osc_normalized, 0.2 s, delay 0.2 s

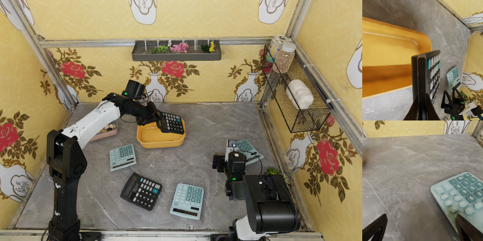R 345 -297 62, 88 1 -48, -1 -100 -4, 93. L 463 15 188, 33 -54 -77, 16 -77 62, 8. Camera -149 -120 859, 67 3 -75, 2 -100 -3

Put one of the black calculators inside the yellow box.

[0.000, 0.000, 0.000, 0.000, 0.000, 0.000, -1.00, 0.059, 0.030, -0.084, 0.046, 0.017, -0.006, 1.00]
